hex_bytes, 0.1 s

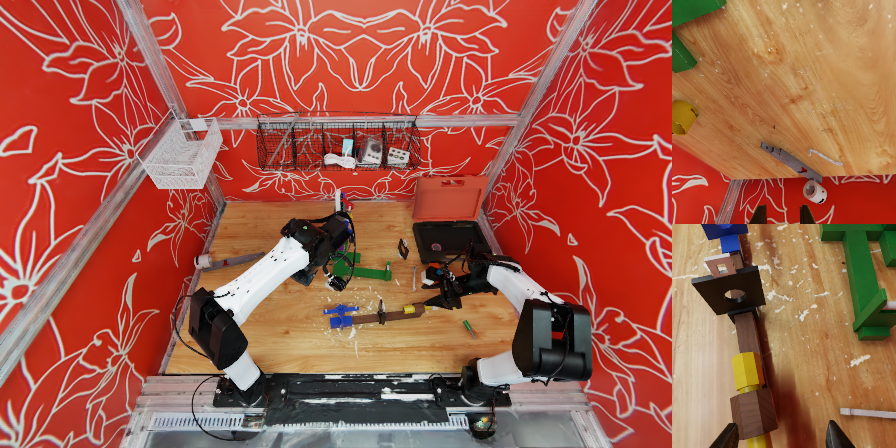R 270 780 378, -73 68 8, 13 1 99, 48. L -107 682 411, -30 90 32, -47 16 -87, 19. Camera 881, -1 76 65, 100 1 0

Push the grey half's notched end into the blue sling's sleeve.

7FE7FE8068008008008077257A98A57A0824744CA7
